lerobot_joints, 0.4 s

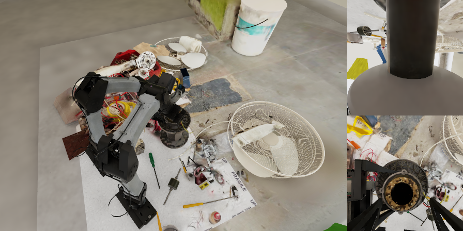R joints 25 89 88 -65 8 14, 339 -20 238, 43 5 -90, 14 -99 2, 94. L joints 3 101 68 -44 71 -105, 347 11 187, 13 -94 -31, 99 14 -2, 91. Camera -5 -392 893, 41 44 -80, 73 -68 0
{"right_j1.pos": 24.8, "right_j2.pos": 89.1, "right_j3.pos": 88.3, "right_j4.pos": -64.7, "right_j5.pos": 8.5, "right_j6.pos": 14.4, "right_grip.pos": 99, "left_j1.pos": 3.2, "left_j2.pos": 100.9, "left_j3.pos": 67.9, "left_j4.pos": -43.9, "left_j5.pos": 71.4, "left_j6.pos": -105.3, "left_grip.pos": 96}

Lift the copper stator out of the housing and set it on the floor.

{"right_j1.pos": 25.0, "right_j2.pos": 88.8, "right_j3.pos": 84.9, "right_j4.pos": -58.3, "right_j5.pos": 8.5, "right_j6.pos": 14.9, "right_grip.pos": 100, "left_j1.pos": 3.5, "left_j2.pos": 101.0, "left_j3.pos": 68.0, "left_j4.pos": -44.3, "left_j5.pos": 71.2, "left_j6.pos": -105.2, "left_grip.pos": 85}
